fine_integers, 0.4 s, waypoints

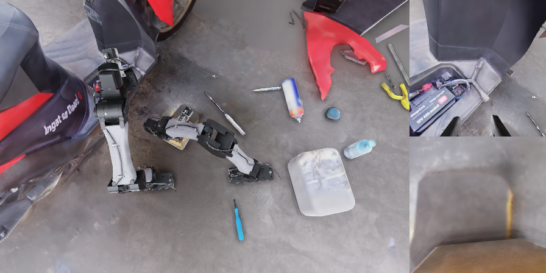R 249 72 34, 44 -29 -85, -64 -77 -7, 12. L 336 236 426, 83 1 -56, 9 -99 12, 32. Camera -164 -5 1298, 27 -2 -96, -8 -100 0
24945,7192,3374,27246,-10146,8079,1169,33634,23569,42626,27191,2126,14371,3210

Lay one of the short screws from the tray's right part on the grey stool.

24020,7511,14579,27270,-10156,8022,906,33634,23567,42634,27188,2123,14376,3222
